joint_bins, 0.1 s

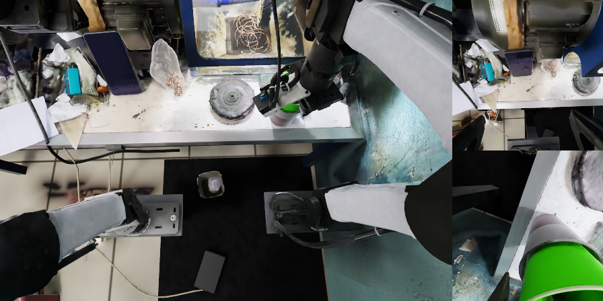R joints 11 84 65 -75 0 -99, 224 -166 508, -5 -1 -100, 93 36 -5, 33. L joints 12 77 99 -85 7 11, 274 249 697, 47 -2 -88, -2 -100 2, 91. Camera -8 1 975, 28 -1 -96, -3 -100 0

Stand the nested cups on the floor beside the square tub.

128 130 127 128 129 129 93 128 128 128 128 128 128 255
